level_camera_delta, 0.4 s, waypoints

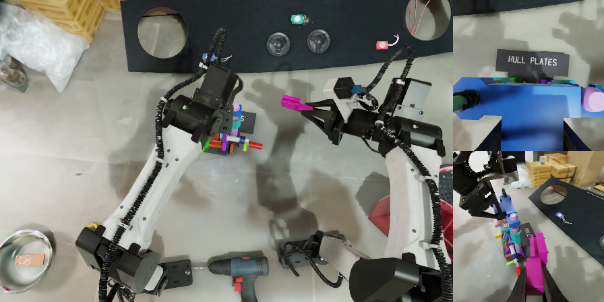R 189 534 273, -81 36 46, 49 1 87, 16. L -33 601 287, 5 89 46, 99 0 -11, 53. Camera 829, 0 95 31, 100 0 0

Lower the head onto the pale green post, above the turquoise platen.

R500500500500500500484 L502497503502500500519
